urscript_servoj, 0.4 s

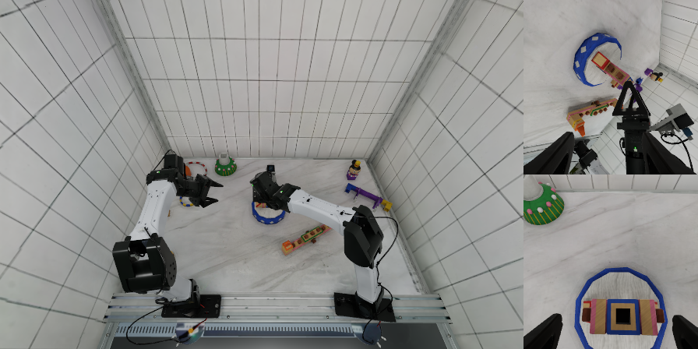R joints 55 115 96 -35 31 37, 401 30 165, 72 5 -69, 5 -100 -3, 91. L joints 8 87 79 -62 46 -51, 336 227 240, 33 -68 -65, 63 -35 69, 55. Camera -129 61 893, 65 0 -76, 0 -100 0
servoj([0.9641, 2.0116, 1.6811, -0.6023, 0.5411, 0.6423]) # right
rq_move(3) # right
servoj([0.1362, 1.5185, 1.3803, -1.0822, 0.8065, -0.8961]) # left
rq_move(103) # left

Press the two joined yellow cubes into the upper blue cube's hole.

servoj([0.9543, 2.0004, 1.6942, -0.6473, 0.5339, 0.6344]) # right
rq_move(1) # right
servoj([0.1768, 1.4555, 1.2974, -1.1353, 0.5897, -0.4735]) # left
rq_move(101) # left
